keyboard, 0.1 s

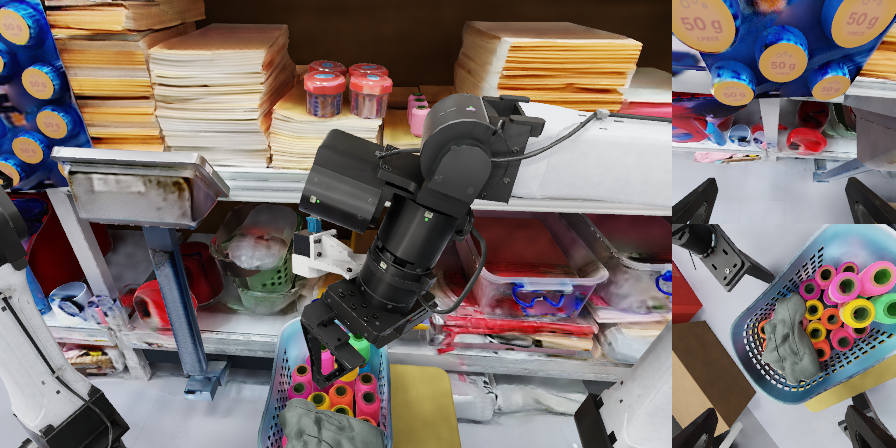R 12 338 279, -33 94 -4, 66 26 71, 94. L -556 265 550, 8 56 83, 100 -6 -6, 94. Camera 305, -1 53 85, 100 2 0

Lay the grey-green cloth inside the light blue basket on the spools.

esc
